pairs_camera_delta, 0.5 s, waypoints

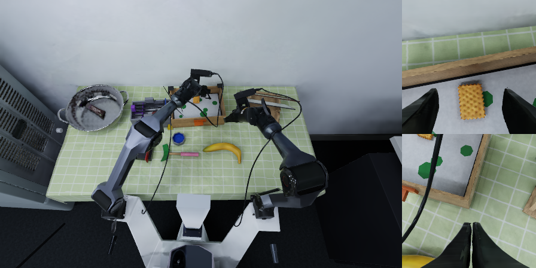R 146 -85 915, -21 -9 97, 93 -32 17, 0. L -24 -214 1038, 5 -14 99, 99 11 -4, 57. Camera 938, 2 -46 -89

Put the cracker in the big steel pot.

R: position x=+0 y=+0 z=+0 rotation rx=+0.1 ry=+0.0 rz=+0.1 | L: position x=-2 y=+30 z=+55 rotation rx=-0.2 ry=-0.3 rz=-0.4 grip=+1
